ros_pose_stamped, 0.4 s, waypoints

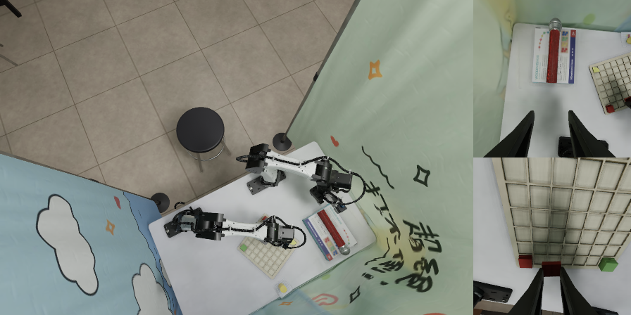R 211 95 57, 0 -1 -100, 46 -89 1, 24. L 206 378 198, 48 3 -88, 8 -100 1, 50. Camera 133 -10 1358, -22 11 -97, 46 89 0
right_pose: {position: {x: 0.2113, y: 0.0954, z: 0.0572}, orientation: {x: 0.971, y: 0.238, z: 0.001, w: 0.006}}
right_gripper: {position: 0.0235}
left_pose: {position: {x: 0.2063, y: 0.3782, z: 0.1977}, orientation: {x: -0.968, y: -0.043, z: -0.247, w: 0.005}}
left_gripper: {position: 0.0501}

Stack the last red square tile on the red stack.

right_pose: {position: {x: 0.1820, y: 0.1175, z: 0.0562}, orientation: {x: 0.982, y: 0.188, z: 0.002, w: -0.009}}
right_gripper: {position: 0.0134}
left_pose: {position: {x: 0.2066, y: 0.3778, z: 0.1970}, orientation: {x: -0.968, y: -0.043, z: -0.248, w: 0.005}}
left_gripper: {position: 0.0497}
